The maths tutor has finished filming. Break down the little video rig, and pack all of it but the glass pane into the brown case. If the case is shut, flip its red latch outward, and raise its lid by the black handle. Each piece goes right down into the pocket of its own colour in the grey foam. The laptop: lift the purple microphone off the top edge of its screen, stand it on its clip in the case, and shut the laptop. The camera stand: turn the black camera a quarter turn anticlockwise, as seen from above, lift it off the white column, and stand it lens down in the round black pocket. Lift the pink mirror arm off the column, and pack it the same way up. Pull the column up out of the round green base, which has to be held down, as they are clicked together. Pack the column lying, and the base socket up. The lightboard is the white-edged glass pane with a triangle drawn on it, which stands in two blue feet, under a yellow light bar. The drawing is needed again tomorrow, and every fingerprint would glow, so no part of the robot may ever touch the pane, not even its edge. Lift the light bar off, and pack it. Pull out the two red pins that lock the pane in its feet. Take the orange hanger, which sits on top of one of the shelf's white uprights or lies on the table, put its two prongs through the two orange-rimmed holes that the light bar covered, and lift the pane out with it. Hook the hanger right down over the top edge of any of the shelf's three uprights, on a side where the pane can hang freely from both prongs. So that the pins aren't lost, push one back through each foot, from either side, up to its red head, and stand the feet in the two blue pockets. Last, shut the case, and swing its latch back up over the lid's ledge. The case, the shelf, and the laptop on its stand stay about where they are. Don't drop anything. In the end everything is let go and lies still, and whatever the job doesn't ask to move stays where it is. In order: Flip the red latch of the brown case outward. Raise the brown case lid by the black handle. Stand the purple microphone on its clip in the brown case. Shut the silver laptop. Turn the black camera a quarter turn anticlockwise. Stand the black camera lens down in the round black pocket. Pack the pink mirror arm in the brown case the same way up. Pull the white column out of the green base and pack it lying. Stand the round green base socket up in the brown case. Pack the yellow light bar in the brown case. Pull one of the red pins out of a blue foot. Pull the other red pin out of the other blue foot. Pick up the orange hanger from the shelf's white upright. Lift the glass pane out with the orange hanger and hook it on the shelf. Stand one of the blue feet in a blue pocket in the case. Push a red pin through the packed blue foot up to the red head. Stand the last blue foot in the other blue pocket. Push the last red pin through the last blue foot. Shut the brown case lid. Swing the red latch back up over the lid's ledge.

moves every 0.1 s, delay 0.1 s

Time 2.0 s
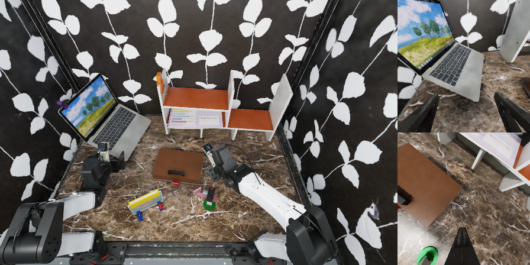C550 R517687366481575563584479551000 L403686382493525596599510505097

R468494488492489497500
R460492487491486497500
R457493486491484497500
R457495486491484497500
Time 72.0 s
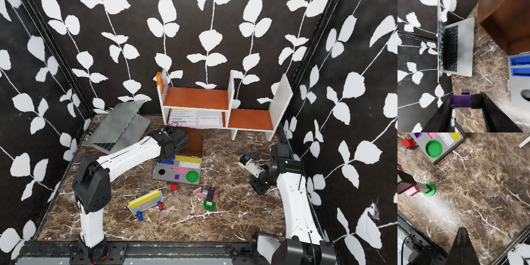C550 R553684343471592528571501570000 L444678382441558556563576488048

L526535476484492490500
L528536476484492489500
L528538475483492489500
L526537476484493490500
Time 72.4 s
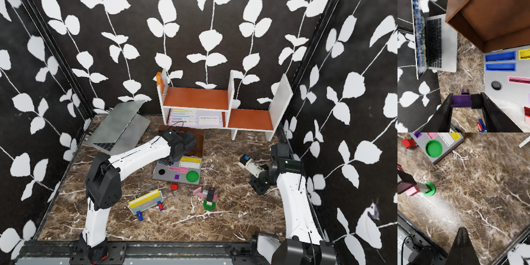C550 R553684343471592528571501570000 L455684378449571548576564486048

L528538477484494490500
L529539478484494490500
L521533481486495493500
L518533481485495493500
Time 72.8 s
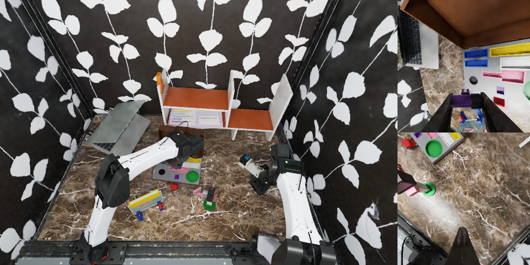C550 R553684343471592528571501570000 L466691374458582540585550486048

L515532482486495493500
L515531484486495493500
L513530485487496494500
L509526487489497497500
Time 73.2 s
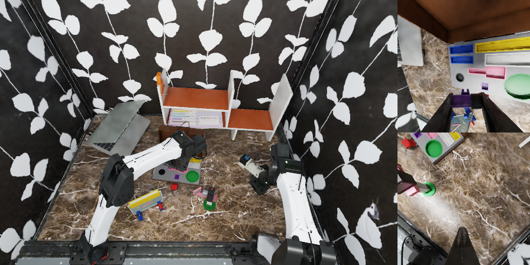C550 R553684343471592528571501570000 L472696371466589532591540486048

L506525488490498498500
L504524489490498499500
L503525489490498499500
L502525489490498500500
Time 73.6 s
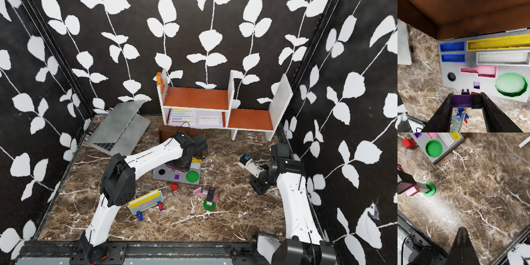C550 R553684343471592528571501570000 L475699370472592527594533487048

L501525489490497500500
L500526490490497500500
L498524490490498500500
L496522491491499502500
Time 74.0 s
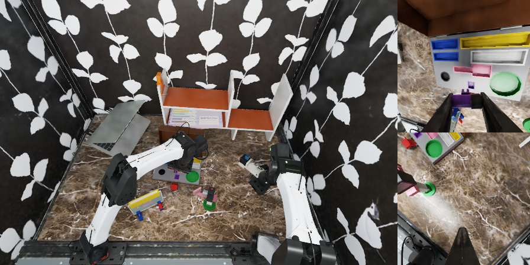C550 R553684343471592528571501570000 L477701369476594524595528487048

L494520491492499503500
L492520491492499505500
L491519491492499505500
L491519491492499505500
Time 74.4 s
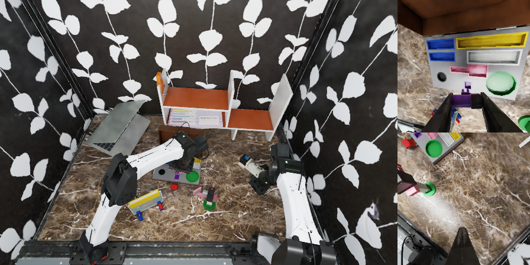C550 R553684343471592528571501570000 L479702369478595523596525487048

L491517491493499505500
L491511493495500504500
L493505494497500503500
L496501497
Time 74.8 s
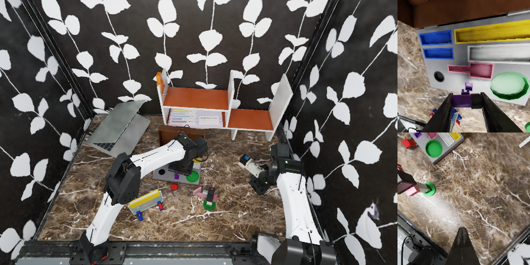C550 R553684343471592528571501570000 L477707367475595518595528487048

hold
hold
hold
hold
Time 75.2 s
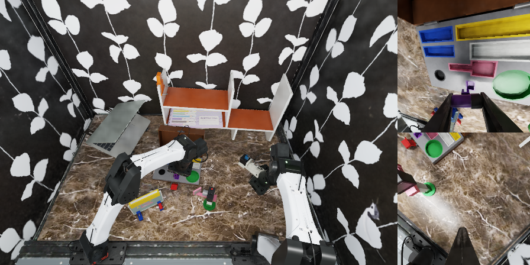C550 R553684343471592528571501570000 L476707367474595517595529486048

L502502502502502499500
L503504503503504498500
L503505503503504497500
L505502505504504497500
L507499507505503496500
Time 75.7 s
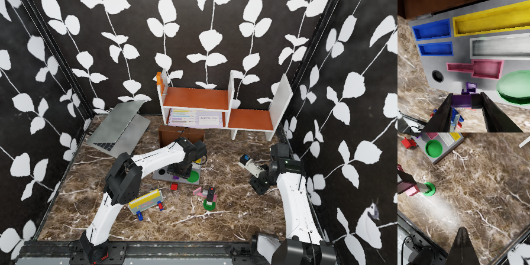C550 R553684343471592528571501570000 L475710366473595516594530485048

L507501507505502496500
L507501507504502497500
L507501507504502497500
L507501507504502497500
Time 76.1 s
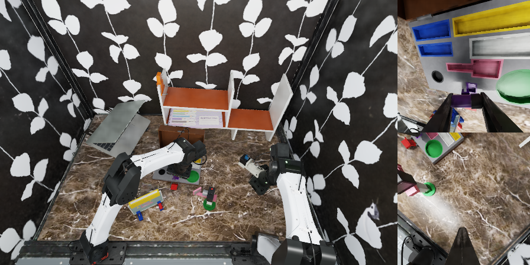C550 R553684343471592528571501570000 L475710366474595517594529484048

L506500506504502497500
L506500506504501498500
L506500506503501498500
L506500506503501498500
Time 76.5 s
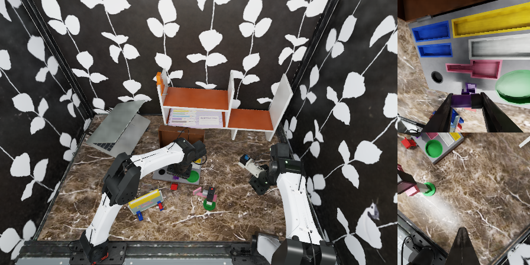C550 R553684343471592528571501570000 L475710366474595518595528484048

L505500505503501498500
L502500503
hold
hold
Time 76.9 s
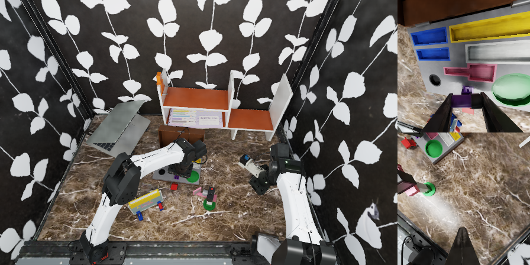C550 R553684343471592528571501570000 L477710367476595520595527484048

L502501501
L504503501500500501500
L506503503
L508503505500500500500
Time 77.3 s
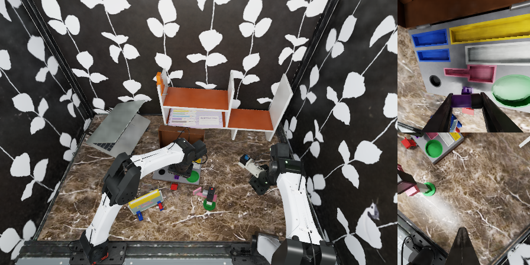C550 R553684343471592528571501570000 L477710368476595521595527484048

L512502513504500498500
L515501520508500496500
L514501518512501495500
L513500517516501495500
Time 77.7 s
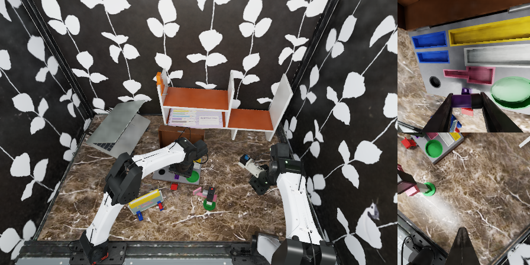C550 R553684343471592528571501570000 L477710368475595521595528484048

L512500516519502494500
L513499515520502492500
L513499514520502492500
L513498513520502492500
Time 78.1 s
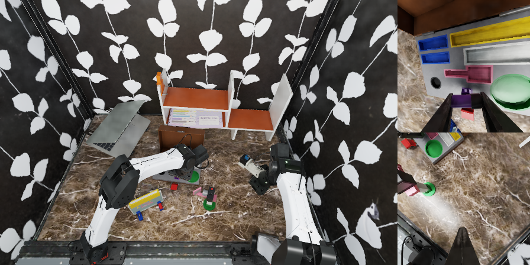C550 R553684343471592528571501570000 L478710368476591534594531483048

L513498513520502492500
L513498513519502491500
L512501507515502491500
L511503503511502491500
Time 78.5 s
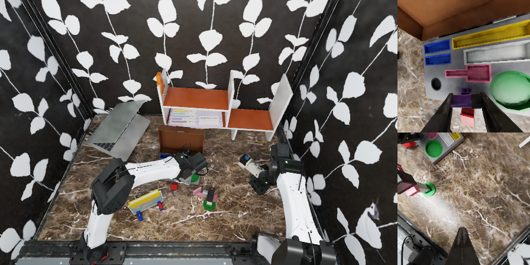C550 R553684343471592528571501570000 L478710367479585549594532484048

L511505501507502492500
L510505501503502490500
L509505501500501489500
L508505501498501487500
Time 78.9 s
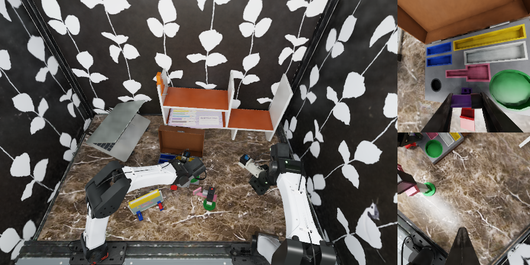C550 R553684343471592528571501570000 L477710367483581556594530485048

L508505502497501487500
L507505502496501486500
L507506501496501486500
L507506501496501486500
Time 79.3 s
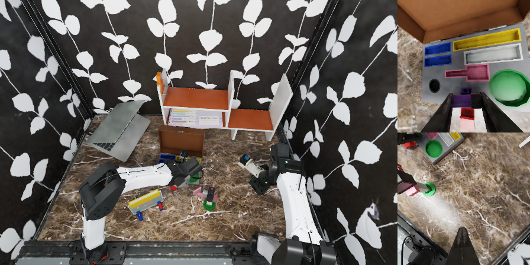C550 R553684343471592528571501570000 L477710367490582556596523484048

L507506501496501487500
L507506500496501487500
L506507500496501487500
L503507500496501489500
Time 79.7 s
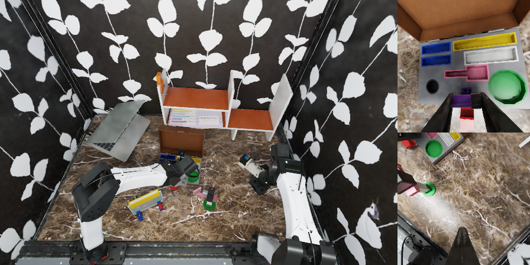C550 R553684343471592528571501570000 L477710367497583556598515484048

L501508499496500491500
L499509498496500493500
L499509499496500495500
L500509498495500496500
